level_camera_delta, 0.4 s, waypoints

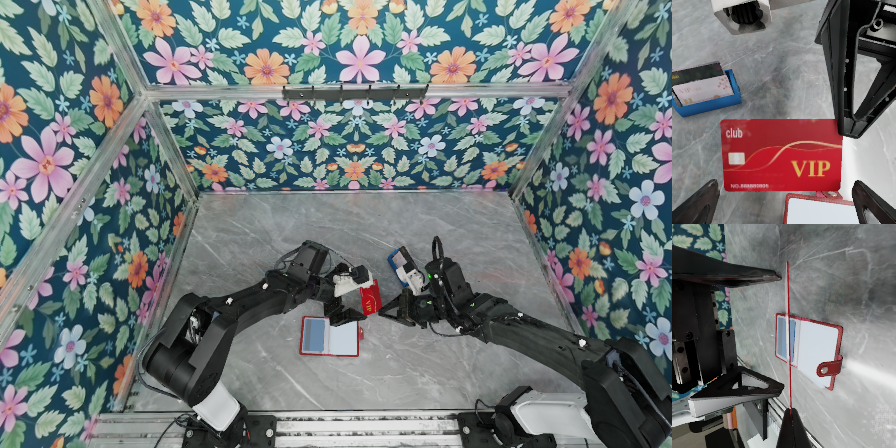R 109 775 344, -80 57 16, 58 81 4, 0. L 51 790 386, 81 58 7, 8 1 -100, 95. Camera 907, -1 78 62, 100 1 0

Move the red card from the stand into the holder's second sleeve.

R500500500500500500500 L505505504502499500501
